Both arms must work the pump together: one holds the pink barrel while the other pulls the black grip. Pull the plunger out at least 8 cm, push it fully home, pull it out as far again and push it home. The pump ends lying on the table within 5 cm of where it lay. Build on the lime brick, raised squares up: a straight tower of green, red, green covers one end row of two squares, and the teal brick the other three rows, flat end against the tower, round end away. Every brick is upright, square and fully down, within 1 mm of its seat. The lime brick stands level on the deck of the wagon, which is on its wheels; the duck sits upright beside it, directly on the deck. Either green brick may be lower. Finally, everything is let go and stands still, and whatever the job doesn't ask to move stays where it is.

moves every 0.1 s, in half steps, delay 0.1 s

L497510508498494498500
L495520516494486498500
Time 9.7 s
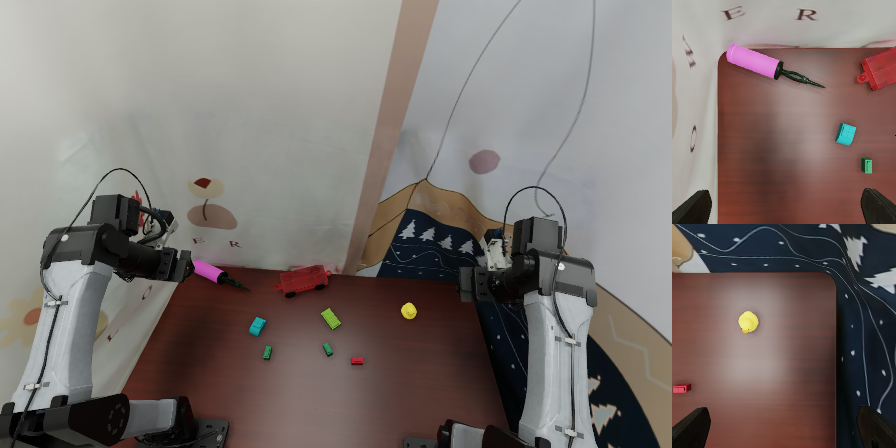C546 R579642339501589546600501496092 L404643349503589545600500494092

L491538533488474497500
L488548545486464495500
L486556551483456493500
L484556549485452493500
L484554549485450491494
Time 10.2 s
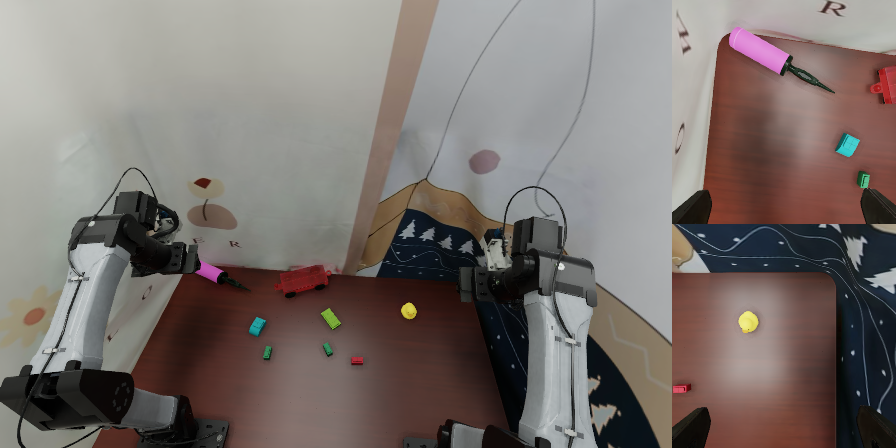C546 R579642339501589546600501496092 L402651356499593536599497511092

L484552549487450491494
L486550553489450489495
L486544555491450489500
L487538557495450488500
L485534561497450490500
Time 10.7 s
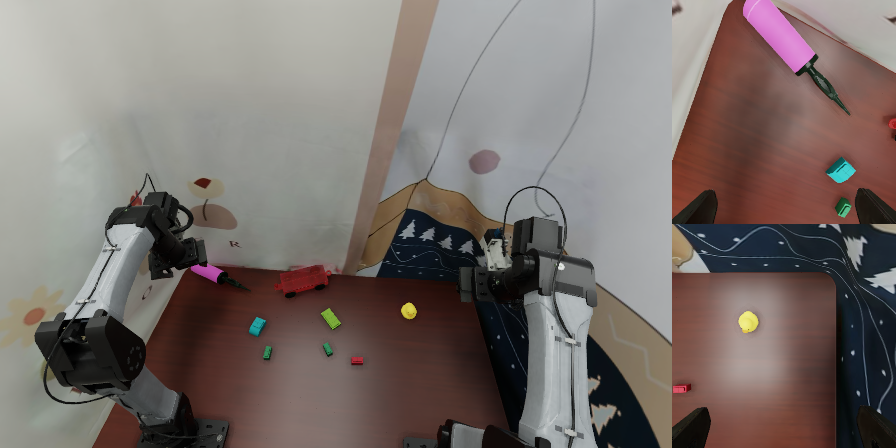C546 R579642339501589546600501496092 L399665364497597522592494538085

L483532564499450488500
L483534564499448488500
L483536564501448486494
L481536562501448484494
L481538564503448482500
